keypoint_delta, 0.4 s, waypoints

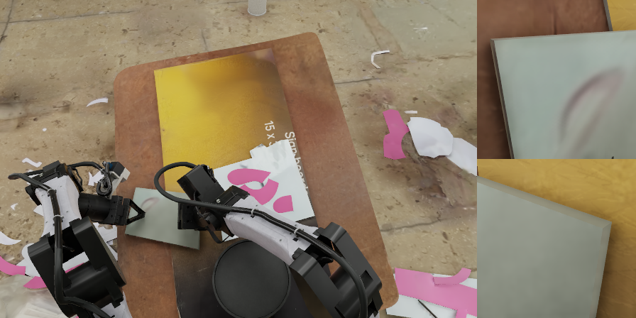R -112 815 373, -40 87 30, 92 36 16, 59. L -267 827 391, 56 79 25, 82 -49 -28, 56. Camera 1038, 0 83 56, 100 0 0

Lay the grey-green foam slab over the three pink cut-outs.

R500499500504501501495498499 L499504497495503501502498498
